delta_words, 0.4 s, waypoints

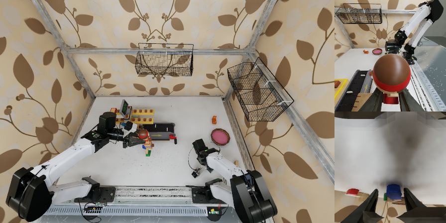R 252 848 284, 38 90 22, -62 7 78, 55. L -118 611 321, 97 23 -6, -6 -1 -100, 31. Camera 867, 0 78 63, 100 0 0

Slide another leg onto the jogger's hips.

R left 3 away 3 tipaway 1 tipleft 1 open 1 L up 4 tipaway 1 close 25
